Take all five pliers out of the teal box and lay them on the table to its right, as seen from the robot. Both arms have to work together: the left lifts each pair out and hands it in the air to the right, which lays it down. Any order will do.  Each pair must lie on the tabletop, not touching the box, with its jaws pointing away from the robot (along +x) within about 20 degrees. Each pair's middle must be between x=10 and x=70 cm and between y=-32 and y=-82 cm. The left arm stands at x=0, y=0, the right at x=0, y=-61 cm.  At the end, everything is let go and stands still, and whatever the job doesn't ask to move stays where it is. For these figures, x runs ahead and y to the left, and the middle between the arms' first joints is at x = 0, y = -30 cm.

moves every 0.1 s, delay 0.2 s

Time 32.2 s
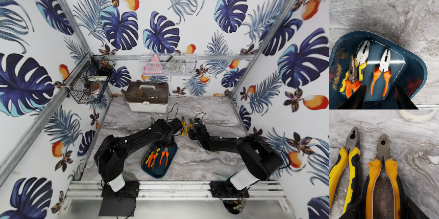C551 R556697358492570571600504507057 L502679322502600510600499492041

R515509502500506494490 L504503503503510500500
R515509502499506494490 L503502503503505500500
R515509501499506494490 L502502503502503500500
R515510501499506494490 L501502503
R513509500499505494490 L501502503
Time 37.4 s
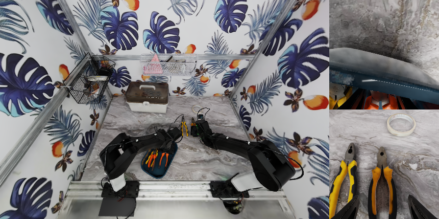C551 R559687359500569572600499501071 L504698322504599513597499477041

R500502498
R500502498
R501502499
R501502499
R501502499
R501502499
R501502499
R501502499
R497499491499495499505 L500500500500500500460
R492496484498490499505 L500500500500500500460
R481486467499480499500 L499500500499500501477
R472478453499471500500 L499500499499500500478
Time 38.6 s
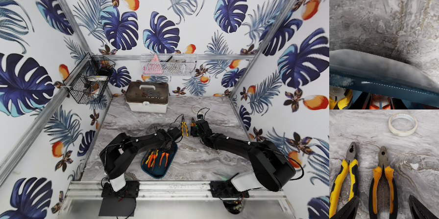C551 R559686358498570572600499503074 L504698323504599513597499477023

R466473442499464500500 L499500499499500500478
R465473438499461499500
R465478438499459499500 L496495497498500501490
R466484438498458498500 L494490495498500502490
R470493442498458497500 L491474494497500503490
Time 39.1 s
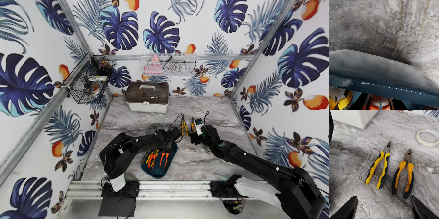C551 R547670339466563569590501544076 L504698323504599513597499477023

R472498446498458498500 L489459494497500503490
R477502454498463498500 L491443497499499501490
R480505460499468498500 L497432501502499497490
R486506471498477499500 L499435505504491496490
R491505478498484499500 L498444507503483496490
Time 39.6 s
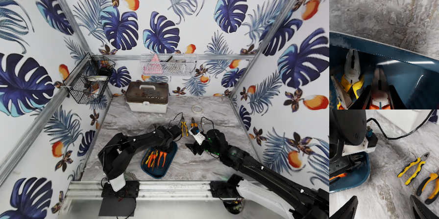C551 R537665323438562549562499579076 L501689322499600509598503478023

R495505486498490499500 L496462511502470498490
R497505490498494499500 L495474514502460498490
R498504492498496499500 L495484517502454499490
R499504493497497500500 L496490518501451499490
R499504493497497500500 L496490519502450499490
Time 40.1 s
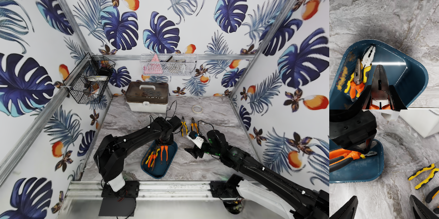C551 R535665320433562542552498586076 L500677327498599511599501512023

R499504495498498500500 L497488519502450499490
R499503497 L498486519503451499490
R500502498 L498487518502452499490
L498488515502458499490
L498488512502464499490
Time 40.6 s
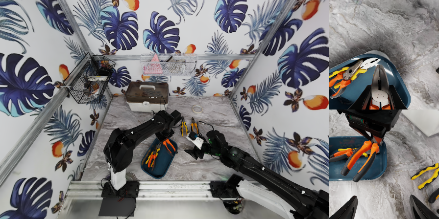C551 R535666318432562539550500587076 L499677335491599508579502561023

L499488508502475499490
L500488505502483499490
L501488502501490499490
L501488501501494499490
L501488501501496499490
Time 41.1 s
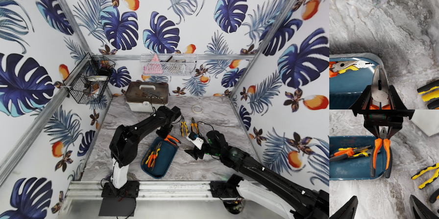C551 R535666318432563539550500587076 L498677339488599505552502585023

L501489500502498498490
L502489500
L502490500
L502490500
L502491500
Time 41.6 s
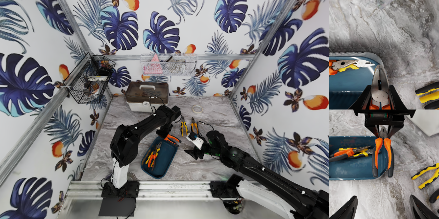C551 R535666318432563539550500587076 L498677339487599505550502587023

L501493500
L501494499
L501494500
L501495500
L501498500
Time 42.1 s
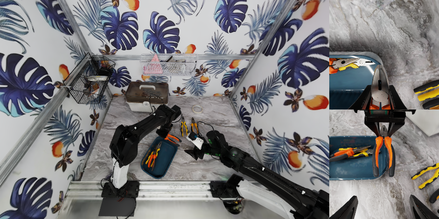C551 R535666318432563539550500587076 L498675340488599506549501587023

hold
hold
hold
R493503507499501498518
R486505513499501497518
R474509521498501496509
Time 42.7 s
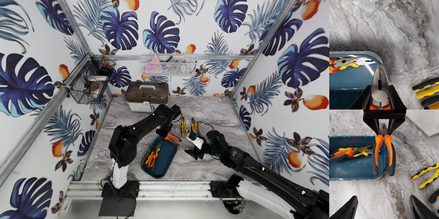C551 R535666318432563539549500587080 L498674340489599506549500587023

R465504530500502498500
R462497531503502501500
R463494530505502503500
R470493525505503504500
R474493522504503504500
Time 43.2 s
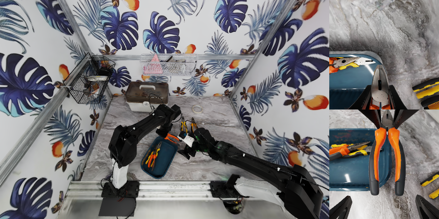C551 R526675322437571532547502588093 L498674340489599506549500587023

R480492518504503503500
R485491515503502503500
R489490513503502503500
R492490512503502502500
R493491511503502502500
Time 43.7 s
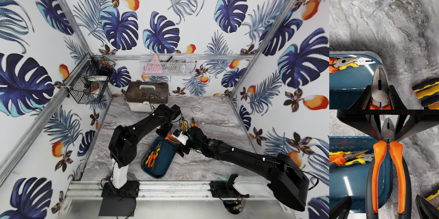C551 R519676326437570533548501588093 L498674340489599506549500587023

R493492510502502502500
R494492509502501502500
R495493507
R497495505
R499498503
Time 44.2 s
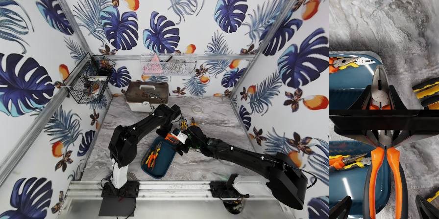C551 R518675327437569535548501587093 L498674340489599506550500587023

hold
hold
hold
R500500501500501500460
R500500500500501500460
